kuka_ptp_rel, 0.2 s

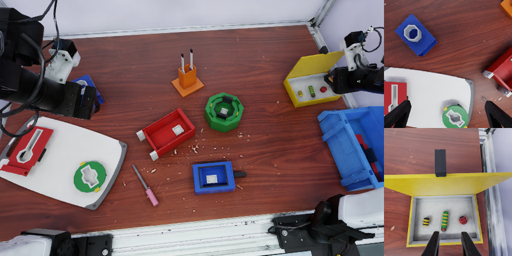R joints -29 92 56 -16 -21 -26, 390 -443 104, 67 3 -74, 8 -100 3, 25. L joints -10 79 74 -62 1 5, 309 249 187, 37 -7 -92, -26 -97 -3, 95. Camera 10 11 617, 44 -5 -90, -9 -100 0

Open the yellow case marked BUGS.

R: PTP_REL {A1 -0.13, A2 -0.25, A3 -0.38, A4 0.44, A5 0.05, A6 0.24}
R: GRIP(26.3)
L: GRIP(95.6)
